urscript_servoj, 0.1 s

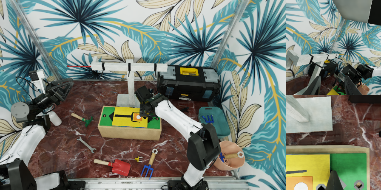R joints 35 98 83 -54 16 36, 350 -115 163, 43 -2 -90, -6 -100 0, 0. L joints 14 71 46 66 61 -60, 330 227 424, 56 -77 30, -81 -44 38, 43. Camera -108 -64 896, 62 -2 -78, 0 -100 2
servoj([0.6169, 1.7027, 1.4535, -0.9450, 0.2833, 0.6210]) # right
rq_move(255) # right
servoj([0.2368, 1.2355, 0.7968, 1.1448, 1.0706, -1.0446]) # left
rq_move(140) # left

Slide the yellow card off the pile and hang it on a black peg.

servoj([0.6164, 1.7046, 1.4440, -0.9450, 0.2812, 0.6211]) # right
rq_move(138) # left
